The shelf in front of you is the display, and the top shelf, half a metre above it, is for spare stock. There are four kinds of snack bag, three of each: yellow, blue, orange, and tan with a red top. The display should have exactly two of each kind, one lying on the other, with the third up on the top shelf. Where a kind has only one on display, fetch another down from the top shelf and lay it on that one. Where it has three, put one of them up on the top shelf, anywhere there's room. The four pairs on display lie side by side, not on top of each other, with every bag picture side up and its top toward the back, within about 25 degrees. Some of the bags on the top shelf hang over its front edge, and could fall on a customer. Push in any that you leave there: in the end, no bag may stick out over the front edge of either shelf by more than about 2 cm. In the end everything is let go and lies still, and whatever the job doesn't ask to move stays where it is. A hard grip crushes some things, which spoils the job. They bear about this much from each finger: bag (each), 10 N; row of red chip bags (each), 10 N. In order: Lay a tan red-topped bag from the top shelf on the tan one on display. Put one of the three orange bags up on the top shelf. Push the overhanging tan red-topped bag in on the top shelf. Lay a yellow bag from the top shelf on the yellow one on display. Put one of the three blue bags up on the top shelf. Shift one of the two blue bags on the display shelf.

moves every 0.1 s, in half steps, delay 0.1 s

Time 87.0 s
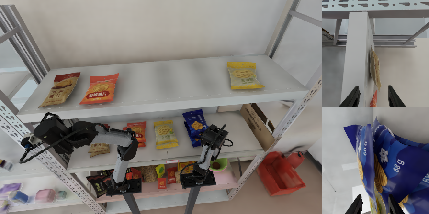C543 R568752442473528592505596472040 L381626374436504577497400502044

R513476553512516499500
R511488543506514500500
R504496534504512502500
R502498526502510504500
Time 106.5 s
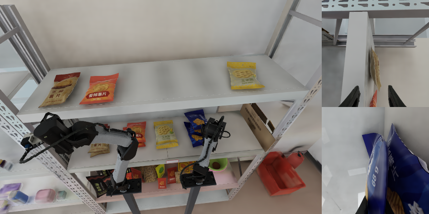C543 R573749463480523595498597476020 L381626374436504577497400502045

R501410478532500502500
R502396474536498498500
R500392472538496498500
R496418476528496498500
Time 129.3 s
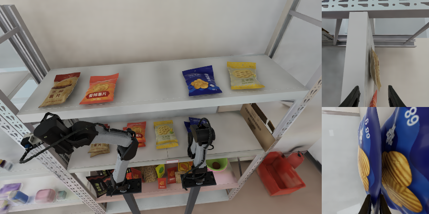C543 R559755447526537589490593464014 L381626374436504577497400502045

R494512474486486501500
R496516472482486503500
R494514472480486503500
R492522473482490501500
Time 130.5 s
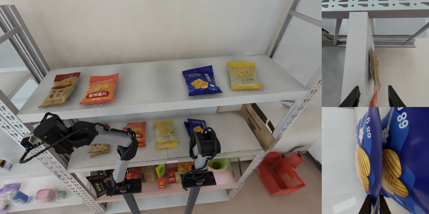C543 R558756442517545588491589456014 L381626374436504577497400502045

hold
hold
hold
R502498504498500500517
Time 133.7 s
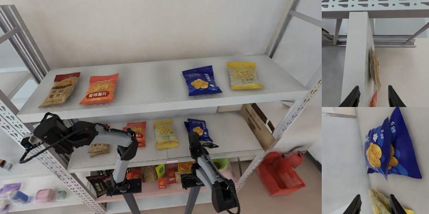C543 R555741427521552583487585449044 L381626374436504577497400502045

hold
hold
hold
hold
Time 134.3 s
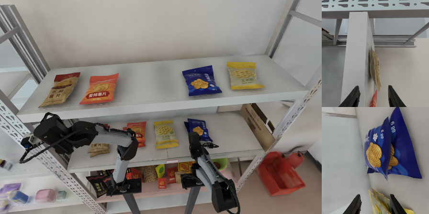C543 R555741427521552583487585449044 L381626374436504577497400502045

done
